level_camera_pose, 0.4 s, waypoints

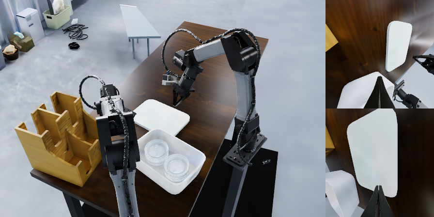R 55 870 1044, -41 88 -24, 58 45 68, 3. L -122 840 863, 30 83 48, 50 -56 66, 0. Camera 939, 0 65 76, 100 0 0
R514717511459588476558545568003 L469710466530583548550444566000

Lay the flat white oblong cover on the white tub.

R512719523453581465549556567003 L476719479536578550546438563000
